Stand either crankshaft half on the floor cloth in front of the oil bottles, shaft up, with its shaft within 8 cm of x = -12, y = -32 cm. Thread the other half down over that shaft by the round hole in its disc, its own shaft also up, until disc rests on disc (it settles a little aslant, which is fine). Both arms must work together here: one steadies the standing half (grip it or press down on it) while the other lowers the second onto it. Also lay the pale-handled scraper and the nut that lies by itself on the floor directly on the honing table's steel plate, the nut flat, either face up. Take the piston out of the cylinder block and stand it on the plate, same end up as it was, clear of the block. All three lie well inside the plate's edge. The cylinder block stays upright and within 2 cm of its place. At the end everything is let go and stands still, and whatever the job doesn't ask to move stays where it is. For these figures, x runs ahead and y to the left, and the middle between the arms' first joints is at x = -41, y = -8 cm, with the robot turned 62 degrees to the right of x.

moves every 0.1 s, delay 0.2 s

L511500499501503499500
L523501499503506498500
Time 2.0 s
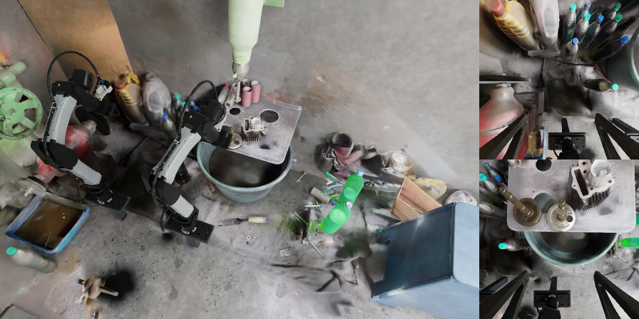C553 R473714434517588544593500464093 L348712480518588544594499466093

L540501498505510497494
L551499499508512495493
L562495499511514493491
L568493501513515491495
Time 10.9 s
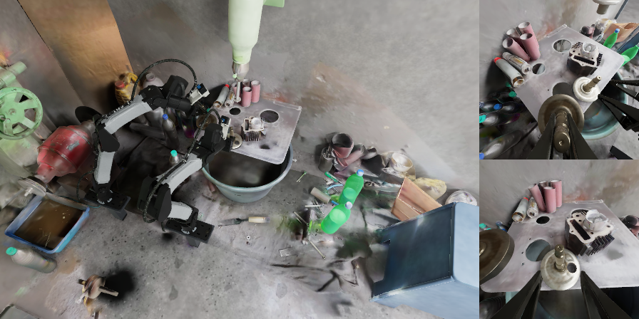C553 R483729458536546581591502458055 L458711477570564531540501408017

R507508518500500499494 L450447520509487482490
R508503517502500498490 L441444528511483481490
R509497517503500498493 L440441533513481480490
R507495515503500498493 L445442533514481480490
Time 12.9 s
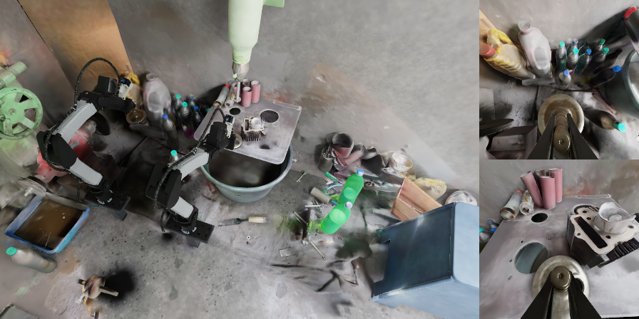C553 R486735466536547580591501458020 L363723502523573565594501465017

R501362505534499482490 L500485506508502497490
R496370496532499483490 L503485505508502497490
R492375488531499483490 L503487506507502497490
R489380482530499483490 L501488506507501498490
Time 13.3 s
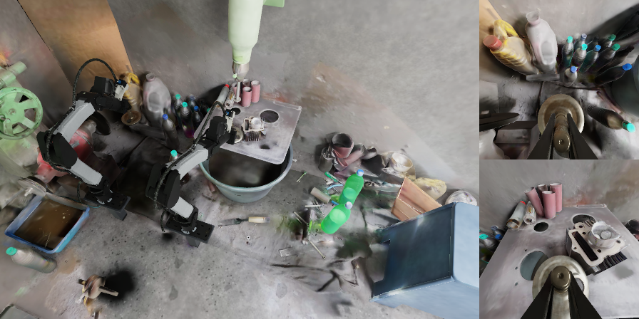C553 R487728467537546581591501458020 L361724502523574563594501465017

R489383481530499483490 L501489506506501498490
R491387485531499483490 L501491506506501498490
R493392488531499483490 L501492506505501498490
R497396494531499483490 L501491507506501498490
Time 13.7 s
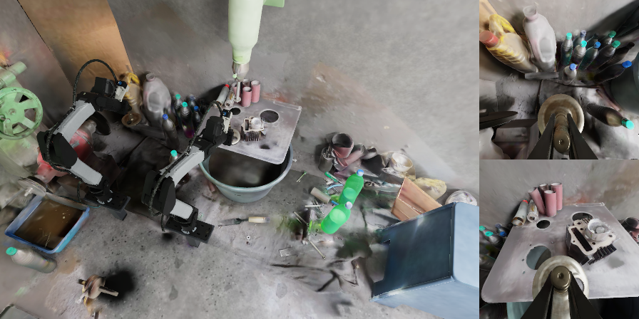C553 R483724461536548580591501458020 L361726500522576561594500465017

R499400499531499483490 L501489508507501498490
R501402502530499483490 L501488509508501498490
R501402502531499483490 L502487510508501498490
R501401503531499483490 L502486510508501498490
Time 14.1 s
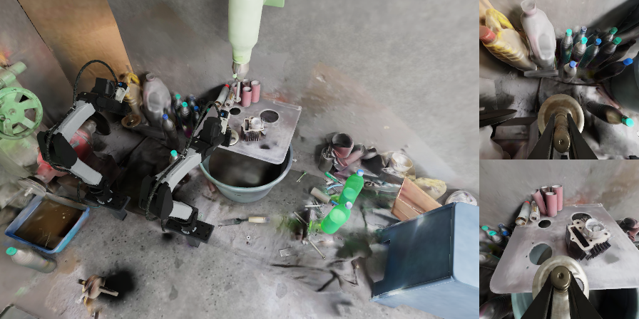C553 R482723459536548580591501458020 L361727500522577559594500465017

R502401503531499483490 L502485510508500497490
R502400503531499483490 L502485510508501497490
R502400503531499482490 L502485510508501497490
R502400503532500482490 L502485510508501497490
R503399503532500482490 L501485510509500498490
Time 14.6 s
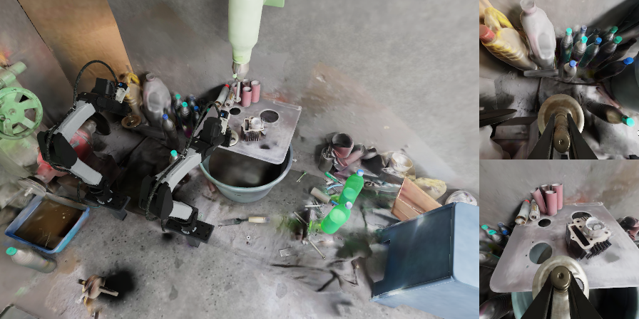C553 R482724458536548580591501458020 L361727499522577559593500464017

R502399503532499482490 L501485511509500498490
R489402507531497484490 L501485510508500498490
R476405511530495486490 L501485510508500498490
R456402517531493488490 L501485510508500498490
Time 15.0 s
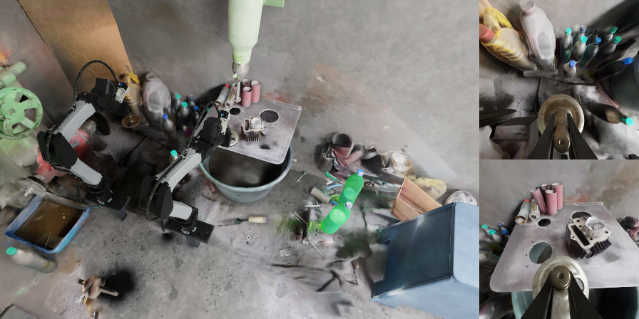C553 R481724459536549579591500458020 L361727499523577559593500464017

R441399521532491491490 L501485510508500498490
R433396524534492494490 L501485511508500498490
R433394525535494497490 L501485510508500498490
R437394526536496499490 L502486509508500498490
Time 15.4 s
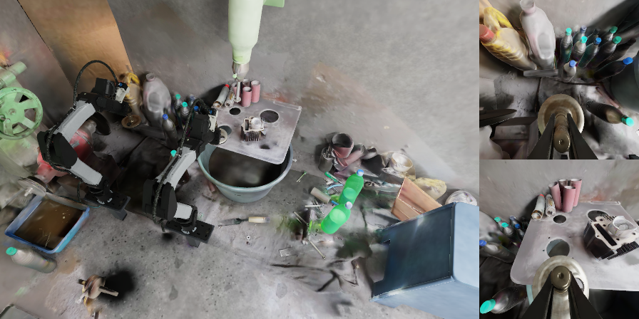C553 R458725465523552582596499473020 L361727500522577560594500465017

R441396530536498502490 L502487508507501498490
R443407533534503505490 L502487507507501498490
R442417535532506508490 L502488507507501498490
R442425535532508510490 L502488507506500498490
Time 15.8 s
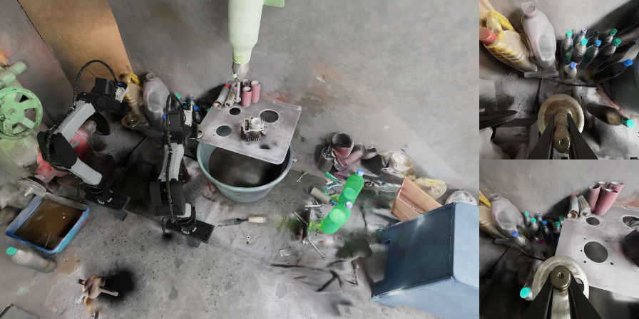C553 R432724472514552584599498485020 L361727500523576560594500465017

R443428537532509512490 L502488507506500498490
R446431539533510514490 L502488506506500498490
R447433541534511515490 L502489506506500498490
R448440542534510516490 L502488506506500498490
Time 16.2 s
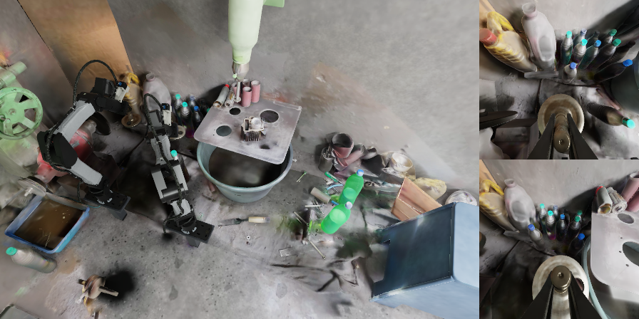C553 R409735478512557581599495489020 L361726501523576561593500464017

R449446542534510517490 L502488506506500498490
R451454542533507518490 L502488506506500498490
R453459543533505518490 L502488506506500498490
R456464543533502518490 L502489506506500498490
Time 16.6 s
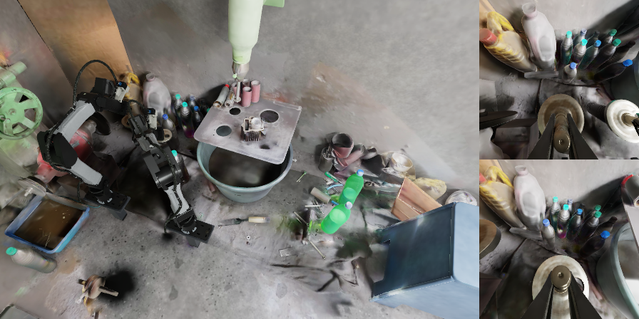C553 R393748483510557582599495491020 L361726501523576561593500464017

R458469542534499518490 L502489506506500498490
R462476540533497518490 L502491505505500499490
R464484537531494517490 L502494504503500499490
R463488536530491516490 L501496503
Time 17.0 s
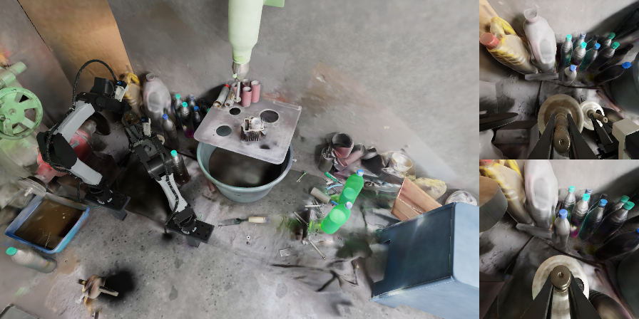C553 R381769488503554584600498498020 L361725501523574563593501465017

R460488536531490517490 L501496503
R459481537531489518490 L501496503
R459473538532490519490 L501496503
R462464539532493519490 L501496503
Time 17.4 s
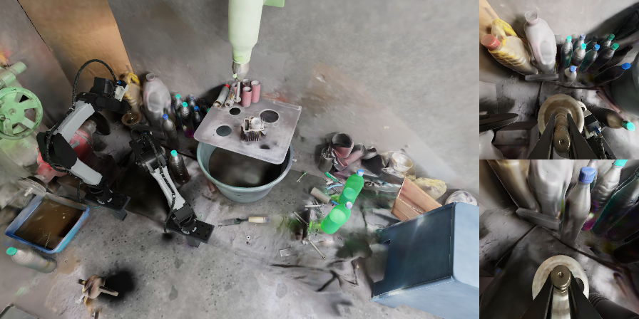C553 R375796489494557582600497509020 L361725501524574563593501465017

R464457541532497520490 L501496503
R467453543532500520490 L501496503
R468450545532501520490 L501496503
R470443544532501520490 L501496503
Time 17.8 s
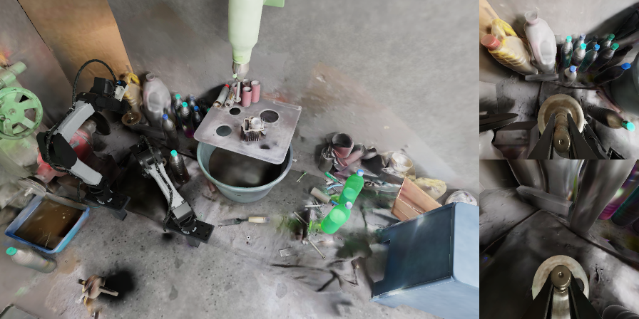C553 R373815488489557581599497515020 L361725501524574563593501465017

R472438543531502520490 L501496503
R474432542530502519490 L501496502
R474429542529502519490 L501497502
R474428542529502518490 L501497501
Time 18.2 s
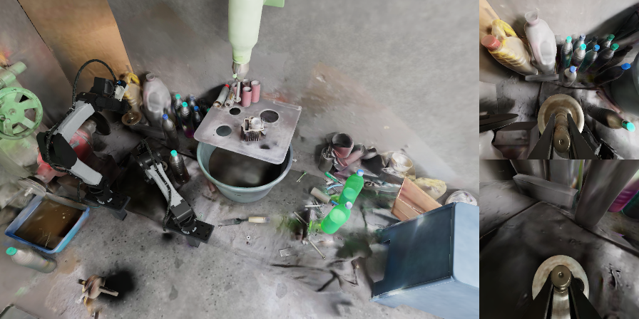C553 R372824488488556582599498516020 L361724502524574564593501464017

R474429541529502518490 L501498501
R476431538527502517490 L501498501
R478432536525502516490 L501498501
R480436532522502514490 L501498501
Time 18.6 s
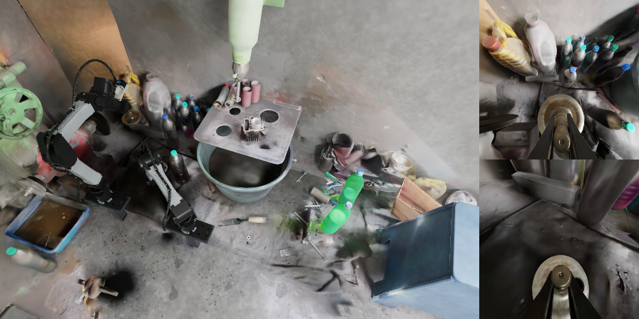C553 R371826490487554583599499516020 L361724502524573564593501464017

R481440531521501513490 L501498501
R482444529519501512490 L501498501
R482448528518501511490 L501498501
R483453526517501510490 L501498501
R484457524516501509490 L501498501
R485461523514500508490 L501498501
R486465521513500508490 L501498501
R487469519512500507490
R488473517511500506490 L500498501
R488472518511500506490 L500498501
R488472518511500506490 L500498501
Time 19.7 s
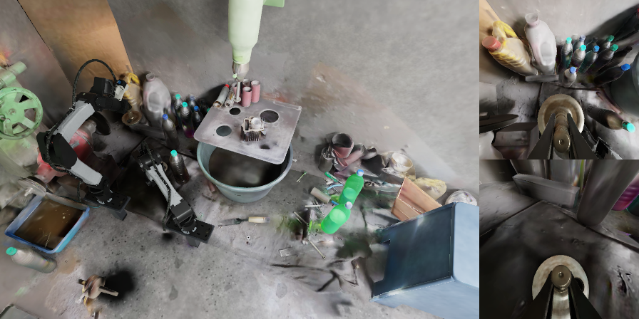C553 R371826490487553584599499516020 L361724502524573564593501464017

R488472518510500506490
R488472518510500506490 L500498501
R488472517510500506490
R488472518510500506490
R488472518510500506490
R488472518510500506490
R488472517510500506490
R488472518510500506490
R490478515509500504490
R492484512507499503490
R494489509505499502490
R495494506503499501490
R496495505503499501509
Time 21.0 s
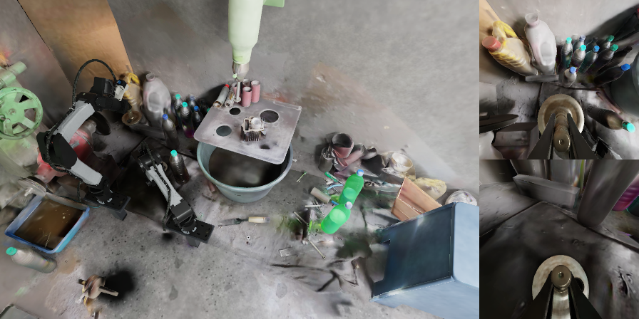C553 R371826490487553584599499516020 L361724502524573564593501464017

R496496505
R496496505502499500514
R496495505502499501510
R498498503501499500511
R501504498499499498505
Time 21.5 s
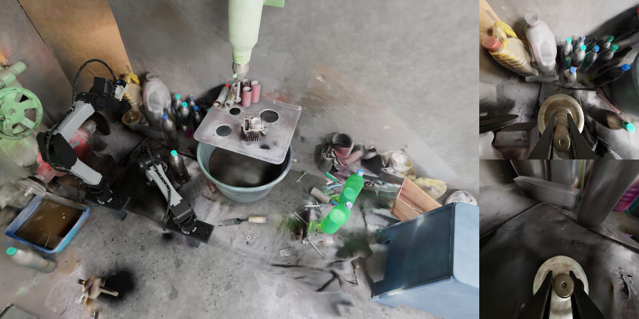C553 R370824492486550585599501516031 L361724502524573564593501464017

R504505487498499497500
R506503478498499497500
R508503472497499497500
R507499475498500497500
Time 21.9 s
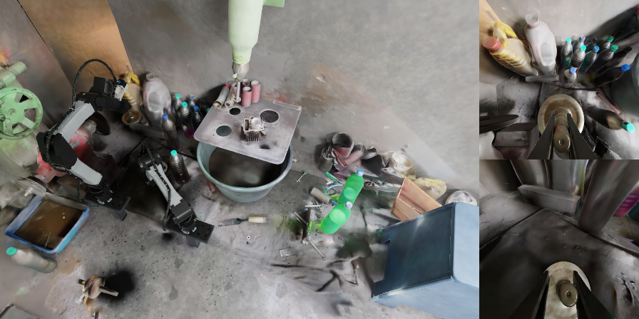C553 R370824490485550586599501516035 L361724502524573564593501464017

R503491487502495491500
R502487494505491484500
R503490496506486476492 L498510496499500501490
R504493495506484470492 L496520492
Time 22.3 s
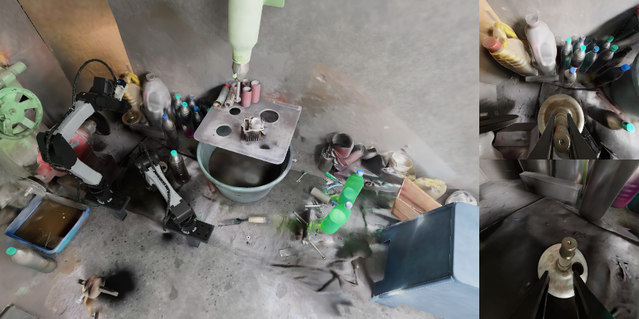C553 R371825483485551585597492522034 L361724502524573564593501464017

R503495493506482468491 L492536485496500502490
R503495493506482466495 L489551479494499503490
R503496493506481465492 L486564474490499504490
R503495494506480465494 L484569473490498505490
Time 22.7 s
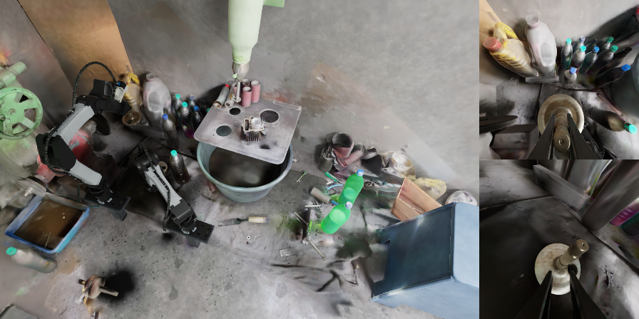C553 R371825481484551585586465537022 L360730499524573564594501465017

R502496494506480465492 L483570473491498505490
R502497494506480465495 L483568474493498505490
R500498494506480466493 L484566475494498505490
R501499493505481466500 L484565477495499505490
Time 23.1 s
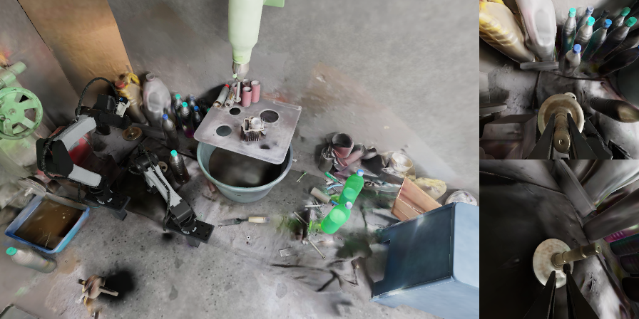C553 R372825480484551585566442547014 L357748491521579558594500466017

R501501493505481465500 L487563479495499505490
R501502493505481465500 L490561481495499505490
R502504494505481465491 L494558484495499504490
R502505494505481465491 L496556486496500504490
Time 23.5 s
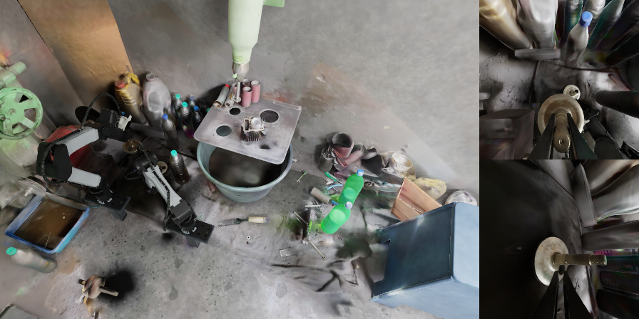C553 R370825479483550585531421553004 L354765485519580556594501467017

R503506495503486473500 L497556487496499503490
R504506495501491482500 L499558486495499503490
R505507495499495489500 L499553484494499503490
R505507495498497493500 L498547484493499503490
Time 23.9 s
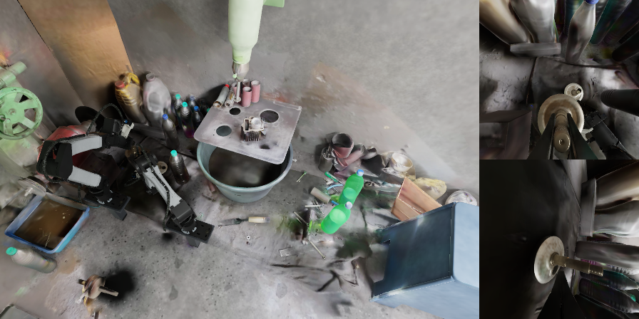C553 R370825479483549585507414551000 L354776485519579558594502466017

R505507495497499494500 L496535486494498503490
R505507495497499495500 L494528487494498503490
R505507495497499496500 L493524485494498504490
R505508495497499496500 L492526482492498504490
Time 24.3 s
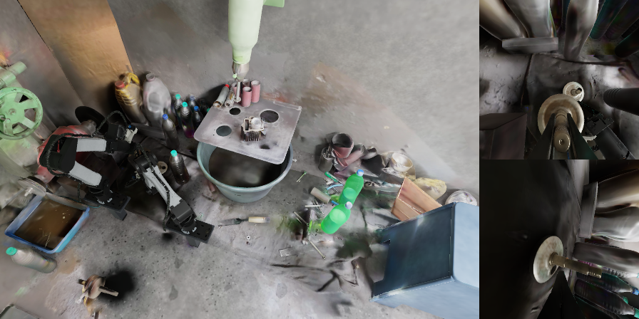C553 R370824479483549585505414551000 L356780486520578559594502466017

R505507495497499496500 L492529479491498504490
R505507495497499496500 L491530478490498504490
R505507495497500496500 L491530478490498504490
R505508495497500496500 L491530478490498504490
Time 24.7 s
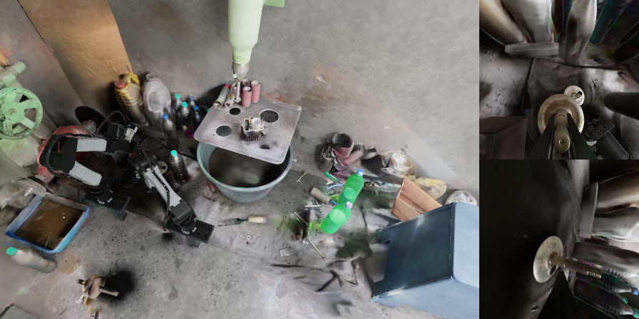C553 R370824479483549585504414551000 L356779486520577561594502466017

R505507495497500496500 L491530478489498504490
R505507495497500496500 L491530478489498504490
R505508495497499496500 L491530477489498504490
R504508495497499496500 L491530477489498504490
R504508495497499497500 L491530477489498504490
R504508495497499497500 L491530477489498505490
R504507495497499497500 L491530477489498505490
R504508495497499497500 L492528479490499504490
R504508495497500497500 L493524481491499504490
R504508495497499497500 L493523482492499503490
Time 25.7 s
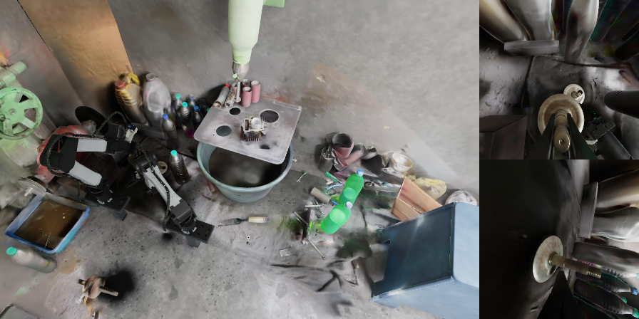C553 R370824479483549585504414550000 L356781485519578559594502466017

R505508495497499497500 L493522483492499504490
R504508495497499497500 L493522483492499503490
R505508494497499496500 L493521483492499503490
R505508494496499496500 L493521483492499503490
R505508494496499496500 L493521483492499504490
R505508494496500497500 L493521483492499503490
R505508494496500497500 L493521483492499503490
R505513495496499496500 L500520489494501503490
R506517495496500496500 L508519494496502502490
R507521495496500497500 L516516500499504501490
R509526494496500496500 L521512506501505500490
R511530493496499496500 L522506512504505499490
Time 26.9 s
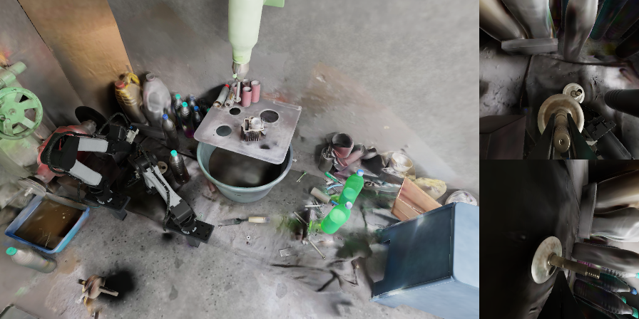C553 R369824480483548586505413550000 L358783485521579558593503464017

R511530494496499496500 L523501517506505499490
R510527495496499496500 L524497521507505498490
R508524496496499497500 L526494524509505498490
R509523494495499496500 L525494524509505497490
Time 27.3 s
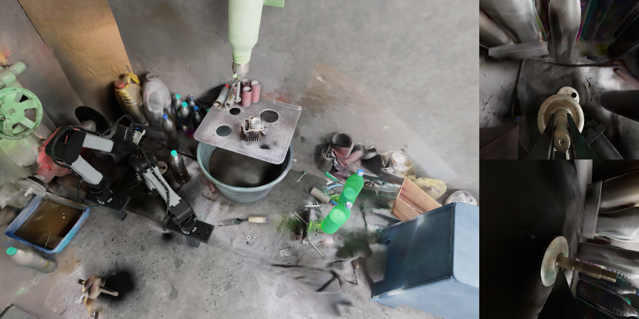C553 R370830479483549586504414550000 L367784489527576560590503456017

R510524491494499495500 L522496521508504498490
R511522491494499495500 L514498515506503499490
R512524489493499494500 L509504510504501500490
R512525488492499494500 L505509507
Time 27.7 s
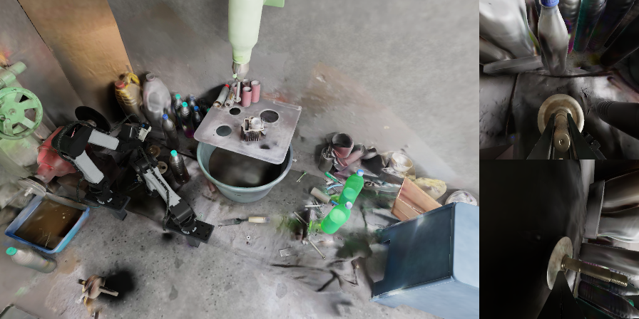C553 R370832479483549585503414551000 L373783494532571563588503453017

R512524488492499494500 L503510505
R512525488492498494500 L501510504
R513525488491498493500 L500508504
R513526487491499493500 L500508504503500500490
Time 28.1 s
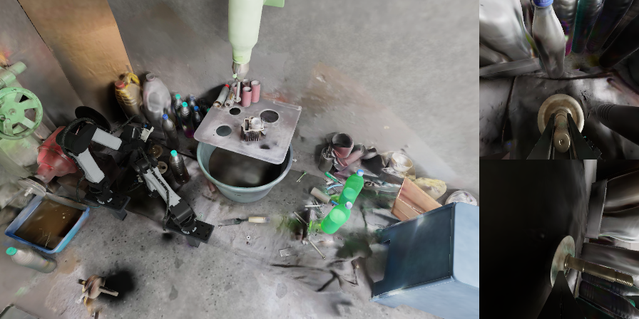C553 R371833478483550585503414551000 L374786495532571563588503452017

R514525488491499493500 L500508503
R513524488492499494500 L499510501
R513523489492499494500 L498512500
R513522489493499494500 L497511499
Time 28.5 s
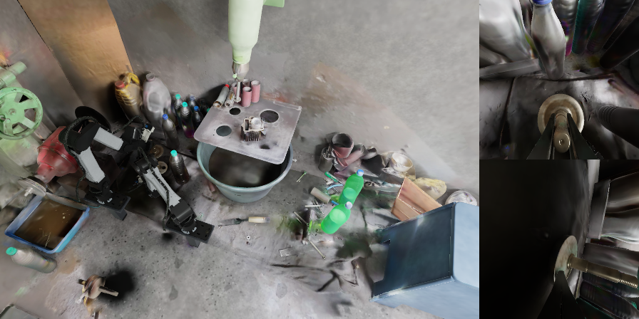C553 R371834478483551584502415552000 L375787496533570564588503452017

R513522489493499494500 L497509497
R513522489493499494500 L497507496
R513522489493499494500 L497507496
R513522489493499494500 L496507496
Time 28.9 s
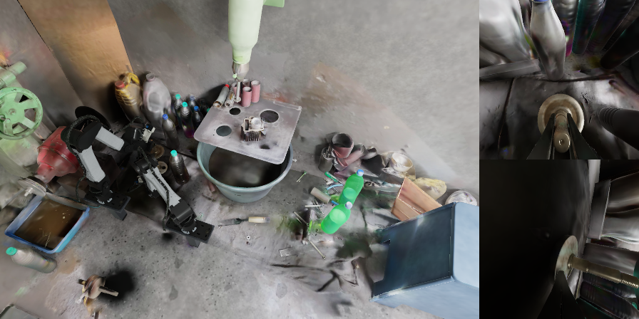C553 R371834478483551584502415552000 L375788497533569564588503452017

R513521489493499494500 L496507496
R513521490493500494500 L496508496
R513521490493500494500 L496508496
R513520490493501495500 L496508496
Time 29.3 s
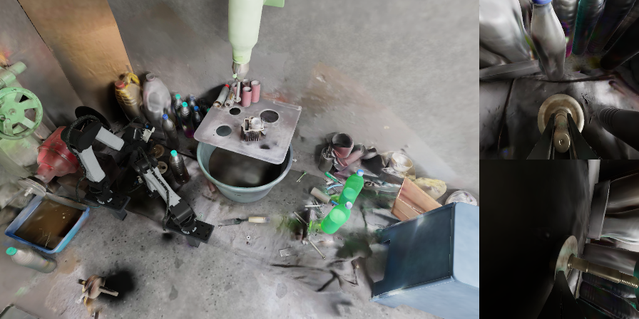C553 R371834478483551584501415552000 L375788497533569565588503452017

R513520490493501495500 L496510495
R513521490492501495500 L496512494
R513521490492501495500 L497513494
R513521490493501495500 L496514492
R513520490492501495500 L496514492
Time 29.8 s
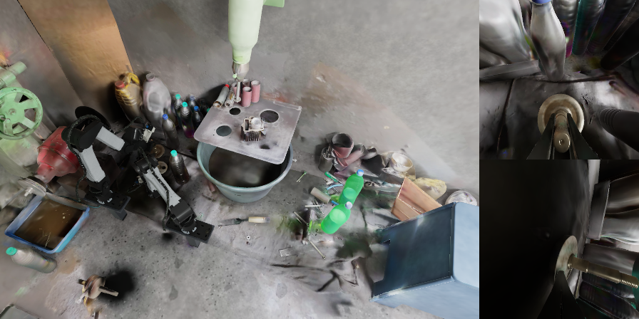C553 R371834478483551584501414552000 L376789497533569565588503452017

R513521490492501495500 L496514492
R513521490492501494500 L497514492
R513521490492501494500 L497514492
R513520490492501494500 L497514492
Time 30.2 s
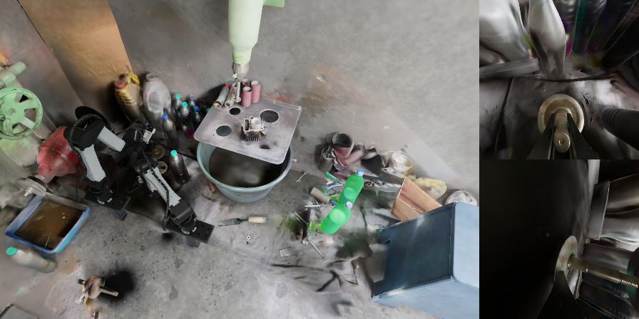C553 R371834478483551584501414552000 L376791497533569564588503452017

R513520490493501495500 L496514492
R513520490493501495500 L496515492
R513520490492501495500 L496516491
R513520490492501494500 L496515491
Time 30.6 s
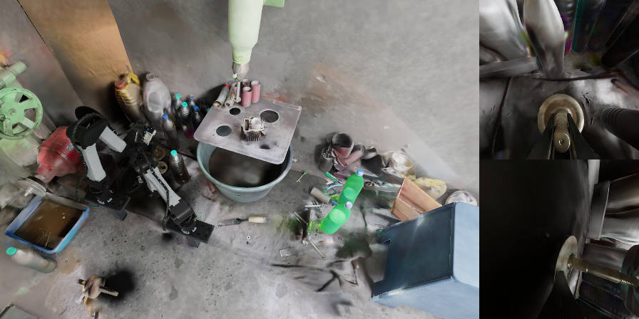C553 R371834478483551584501414552000 L376793496533569564587503452017

R513521490492501494500 L495515491
R513521490492501494500 L495514492
R513520490493501495500 L495513492
R513520490493501495500 L495514492
